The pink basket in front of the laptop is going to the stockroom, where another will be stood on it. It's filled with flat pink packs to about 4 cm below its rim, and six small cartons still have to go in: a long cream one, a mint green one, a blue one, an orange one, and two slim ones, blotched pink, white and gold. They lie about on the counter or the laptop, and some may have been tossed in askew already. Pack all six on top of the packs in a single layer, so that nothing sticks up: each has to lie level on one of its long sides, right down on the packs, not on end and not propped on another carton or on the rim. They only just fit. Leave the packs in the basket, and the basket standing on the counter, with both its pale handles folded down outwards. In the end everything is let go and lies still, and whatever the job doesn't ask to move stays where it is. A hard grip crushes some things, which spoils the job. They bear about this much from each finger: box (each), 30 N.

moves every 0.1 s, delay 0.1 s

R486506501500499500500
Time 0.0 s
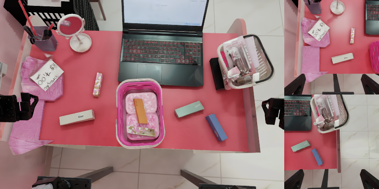C575 R590635280506588548600498491095 L412638285501586551600500499095

R472511502499498500500
R461514503499497500500
R472505502
R475504503503502500495
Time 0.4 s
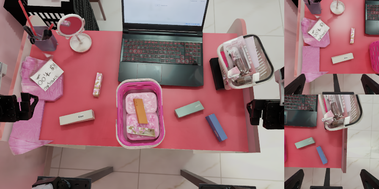C575 R579641281502590544600498498095 L412638285501586551600500499095

R473505503503502500495
R463509503502500500493
R473505503502501501495
R475505504503502501493
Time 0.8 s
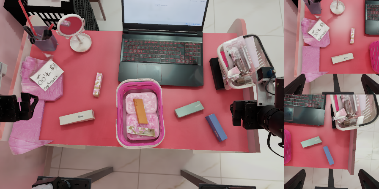C575 R568645281501590543600498502086 L412638285501586551600500499095

R473507505503503501494
R463512505502501500500
R473507504
R474508506501502500495
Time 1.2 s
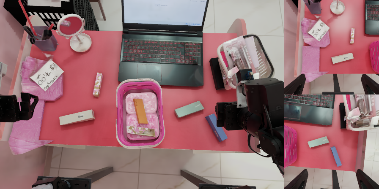C575 R559648281500590544600498504081 L412638285501586551600500499095

R472511507501502500495
R463515507500500500500
R472512505
R474511507500502500495
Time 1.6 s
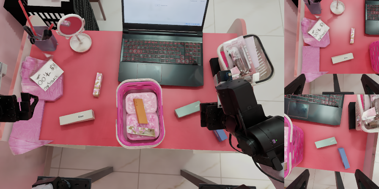C575 R548652282499591542600498507077 L412638285501586551600500499095

R471511507501502500495
R462514506500500500500
R471510506
R472509506501501501495
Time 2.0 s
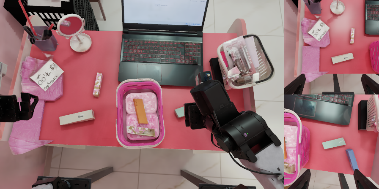C575 R537657283498592540600498509072 L412638285501586551600500499095

R469508507502501501495
R461510507502499501500
R469507507
R469504509503500501495
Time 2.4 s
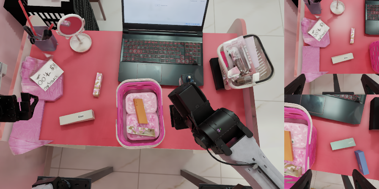C575 R529662283498592538599498511068 L412638285501586551600500499095

R467501510503500502495
R458504510503499502500
R468504508
R468505507502500501495
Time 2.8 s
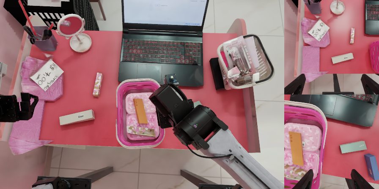C575 R517667284496593537599498515064 L412638285501586551600500499095

R467504507502500501495
R460504508502499501495
R468505506
R473504506502500501494
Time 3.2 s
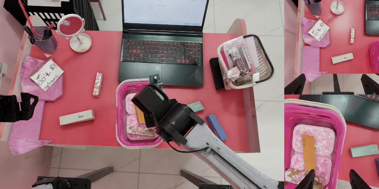C575 R508670285495593536599499516058 L412638285501586551600500499095

R478502506502500501495
R478500506
R479500505
R482501503502500500500
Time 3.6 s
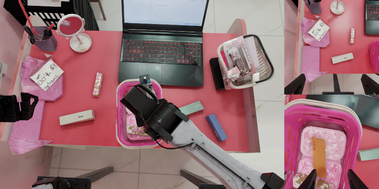C575 R500673286494593536598500518053 L412638285501586551600500499095

R485500504
R487499504502500500500
R488499504
R488498504
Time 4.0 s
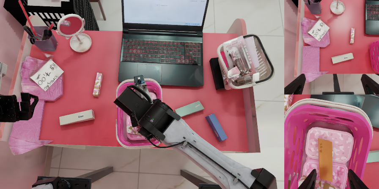C575 R497674286494593536598500518053 L412638285501586551600500499095

R488499503502499500500
R490498503
R493498502
R494497502
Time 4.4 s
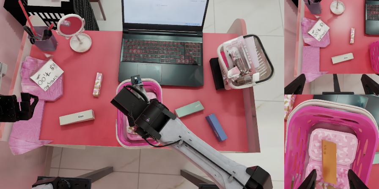C575 R495675286493593536598500519053 L412638285501586551600500499095

R495496502
R495497502
R495496502
R496497502
R499499501
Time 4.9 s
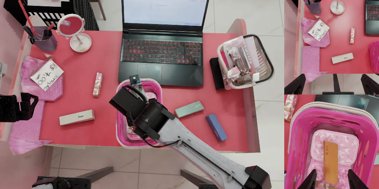C575 R494674286493593537598500520053 L412638285501586551600500499095

hold
hold
hold
hold
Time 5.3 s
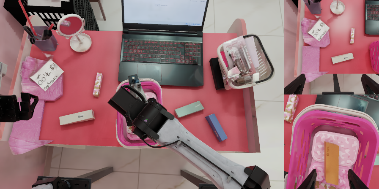C575 R494673287493592538598500519053 L412638285501586551600500499095

R500511500
R500518500
R500524500
R501523499
R499519500
R499516501
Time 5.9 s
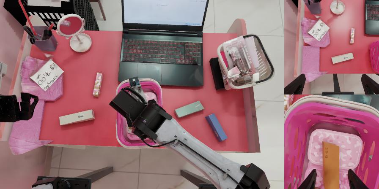C575 R494679287494593537598499519053 L412638285501586551600500499095

R499515501
R500515500
R500514500
R500514499499500500495
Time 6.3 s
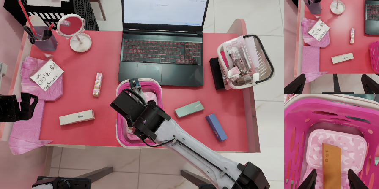C575 R494682287493592538598500519053 L412638285501586551600500499095

R501514499499500500495
R501511499499500499493
R502508498499500499495
R501506499499500500493
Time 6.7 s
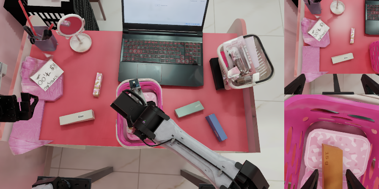C575 R493684287493592537598499519045 L412638285501586551600500499095

R501504499500500500493
R501504498499500500493
R502504498499500500493
R502503498499500500493
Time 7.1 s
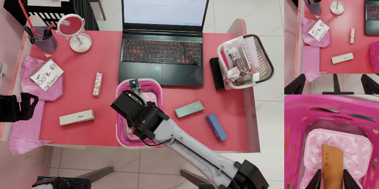C575 R493685287493592538598499519036 L412638285501586551600500499095

R501502499500500500493
R501500499500500500493
R501500499500500500493
R500500499499500500493
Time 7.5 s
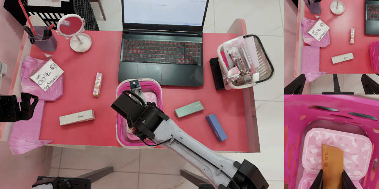C575 R494685287494592538598499519028 L412638285501586551600500499095

R501500499499500500493
R501500499499500500495
R501500499499500500495
R501500499499500500506
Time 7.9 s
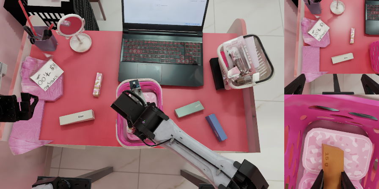C575 R494685287493592538598499519027 L412638285501586551600500499095

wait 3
R501478498
R501456498
R507450504501503494500
R513454512504506490500
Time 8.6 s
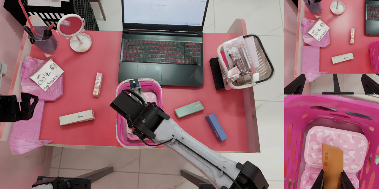C575 R494679286494593536598499519026 L412638285501586551600500499095

R522477513504509483500
R528497512502510478500
R528503511502509478500
R521500509503506484500
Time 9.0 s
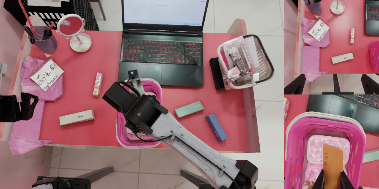C575 R496671290506592538598488513025 L412638285501586551600500499095

R518495509504505488500
R514493510505505490500
R512494513505505491500
R511497512505505490500
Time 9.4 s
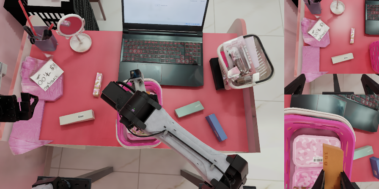C575 R500672291519591538597477508025 L412638285501586551600500499095

R512498512504505490500
R513497512505505490500
R511495510505503492500
R510494509504502494500
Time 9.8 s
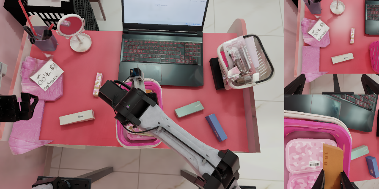C575 R501673292525589537595471506025 L412638285501586551600500499095

R507494508504502496500
R505494509504502497500
R504495509504501497500
R504495509504501497500
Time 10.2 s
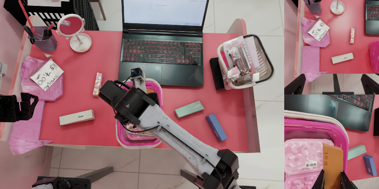C575 R502673292528588538595469505025 L412638285501586551600500499095

R504496507504501497500
R503497505503501498500
R502498502
hold
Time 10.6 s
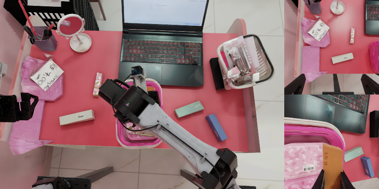C575 R503672294530586540594466503025 L412638285501586551600500499095

hold
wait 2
R500503500499499501500
R501506500
R502509500498499501500
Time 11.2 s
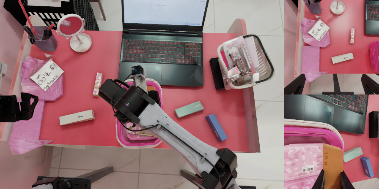C575 R504672294531586541594466502025 L412638285501586551600500499095

R502511499498498502500
R500509499498498503500
R498506498499498503500
R496502498500498504500
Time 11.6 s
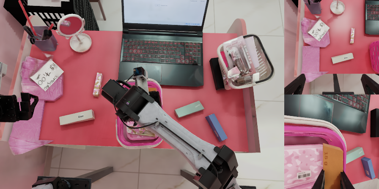C575 R505677295533586539593464502025 L412638285501586551600500499095

R496502497500498504500
R497503497499498504500
R498502497500498504500
R499502497500498504500
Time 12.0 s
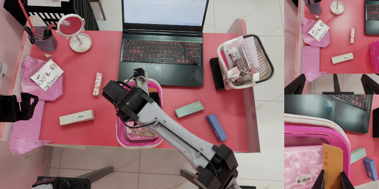C575 R505680295532586539593464502025 L412638285501586551600500499095

R500502497500498504500
R500499497500498505500
R499497498501498505500
R500497498501498505500
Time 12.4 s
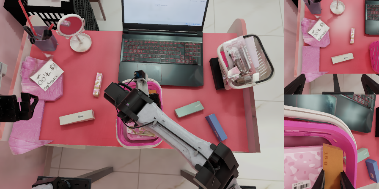C575 R505683295533586539593464502025 L412638285501586551600500499095

R500498498500498504500
R501498499500498504500
R503499500499498503500
R503499499499499503500
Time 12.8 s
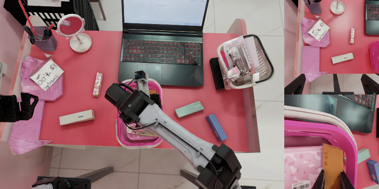C575 R505684295531586540594465503025 L412638285501586551600500499095

R503499499499499503500
R503498499499499503500
R503498499499499503500
R503498499498499502500
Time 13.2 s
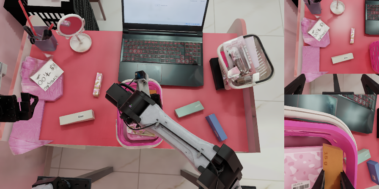C575 R505684295531586540594465503025 L412638285501586551600500499095

R503498499
R502498499
R501499498
R499499497
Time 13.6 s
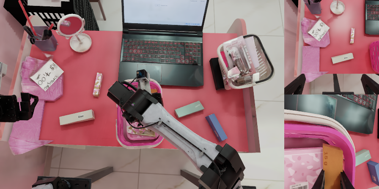C575 R506684296529587539594467503025 L412638285501586551600500499095

R499499497
R499499497
R500499497
R500499497
R500499497
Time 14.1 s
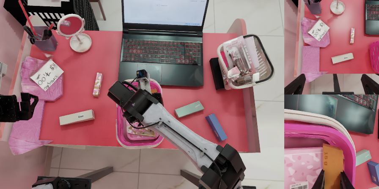C575 R506684296529587539594467503025 L412638285501586551600500499095

R499499498
hold
hold
R500499499500500500514 L514506497499508500500
R500499500501500500507 L528512494499515501500
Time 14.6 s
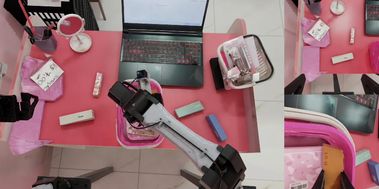C575 R506684295529588539594467504027 L413638285501586550600500499095

L526511495499515501500
R501498501 L530509494501518501495
R500497502 L533508495503520501495
R500497502 L528507496502517500494
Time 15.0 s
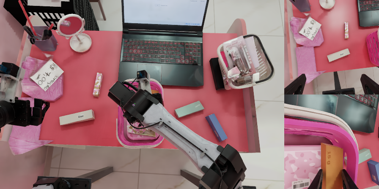C575 R506684295529588538594467504033 L422644282508588546598500482090

R498491502 L531508496502519500493
R496484502 L534509497503521500494
R495484502 L529508497502518500500
R493474502 L532508496502519499495
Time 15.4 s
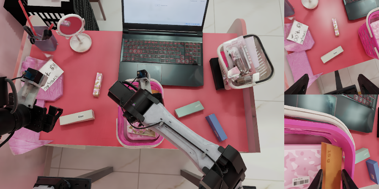C575 R506680295528588538595468504033 L432648280516589542593501463084

R493468501 L534508496503520499495
R493474500 L530508496502518499500
R509490495499494500500 L533508495502519499500
R527509487496488500500 L535508496503520499500
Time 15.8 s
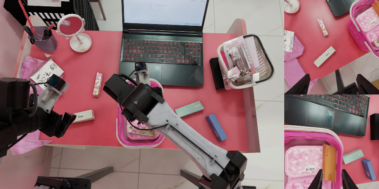C575 R505668295525588542596471504033 L440651278522590538586501448079

R525509489497488501500 L530508497502518499500
R520492498501485509504 L532510496501519499495
R517487504503482514500 L534511496501521499495
R513497501500484510500 L531511497501518499494
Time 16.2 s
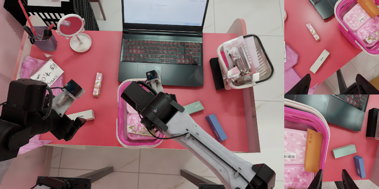C575 R518670289520590539594472517036 L450654276529590534574501433075

R515498500499482510500 L533513495500519499493
R514499500499480511500 L536513496501521500493
R511502498499482509500 L531511496501518499500
R515497498500481510505 L533512495501519499495
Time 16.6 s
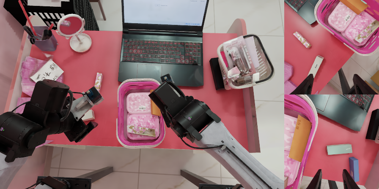C575 R529669285509593537593479531036 L460659274533591526560501420067

R515495499500479511505 L535513494501520499500
R511499498499481509500 L531510495501518499500
R516497498499480509500 L534513494500520499495
R517497496499477510500 L535514494501521499495
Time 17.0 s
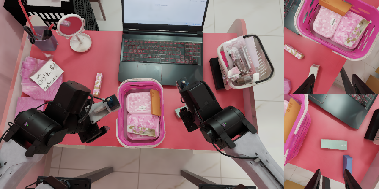C575 R539667284497593536589486543040 L468663273536591521546502411061

R512500496499480509500 L531511494501518499500
R516498495499479509505 L534512493501520499500
R517498492498476510505 L535512493501521499500
R513500492497479509500 L531509494500519499500
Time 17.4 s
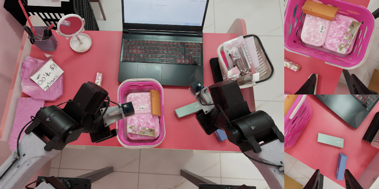C575 R548666281485593532582493557044 L477668270537592513528502404059

R504500495499484507500 L533508494500519498495
R491501497500487505500 L532503496502518497495
R487502499500491505500 L534502495502519496494
R490502501500494504500 L526500496501514496500
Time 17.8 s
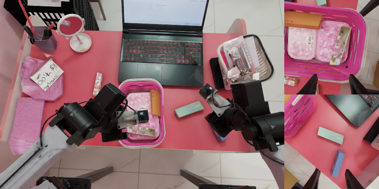C575 R552666280480593529577497564044 L484672269537593507514502401054

R491501502500496504500 L522499497501512497493
R491501503500497503500 L520498497501511497495
R493501503500498503500 L521498496501511497500
R495501504 L518500496500510497500
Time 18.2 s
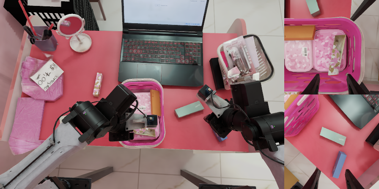C575 R551666279477593528575498566044 L490674268537593503503502400047

R496502504 L516500496500509497500
R498502504 L516499497500509497500
R499502503 L517498497500509497500
R499502502 L517498496500508497500
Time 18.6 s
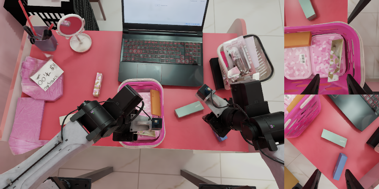C575 R550666280475592529574499567044 L493675268537593501496502400047

L514498496499507497500
L510497496499505497500
L508496498499504497500
L507496498499503497500
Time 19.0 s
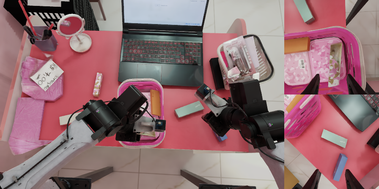C575 R550667280475593528574500567044 L494676267537593499493502400047

L507496498499503497500
L507496498499503497500
L506496498499503498500
L504498498
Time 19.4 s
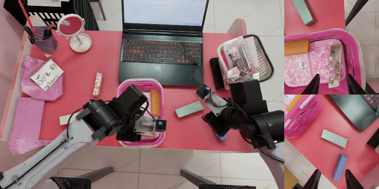C575 R550667280475593528574500567044 L496675267539592499491502400047

L502499498
L500501498
L499501498
L499501499
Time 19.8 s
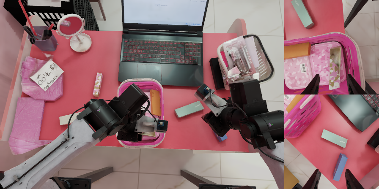C575 R550667280475593528574500567044 L497675267540592498489502401047

hold
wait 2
L499511499500501500500
L499519498
L499525498500502500500
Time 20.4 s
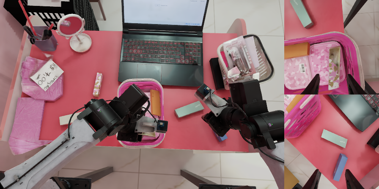C575 R550667280475593528574500567044 L496676267539592497489502401047

L499524498501503500500
L502519500502502499500
L503516501
L502515501
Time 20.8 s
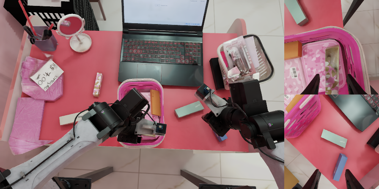C575 R550667280475593528574499567044 L496682265538592496487501401047

L501514502
L500514502
L500514501500500499495
L500514501500500499495
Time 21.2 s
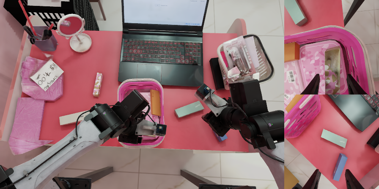C575 R550667280475593528574499567044 L496685266539592496487502401045

L500511501
L499507501
L499505501500500500495
L499505500500500500495
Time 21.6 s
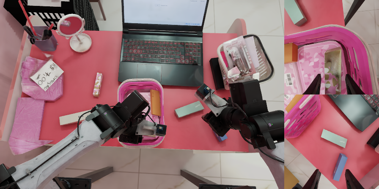C575 R550667280475593528574499567044 L497686266539592496487502401041

L498505500500500500493
L498505500500500500493
L498505500500500500493
L499503500500500500493
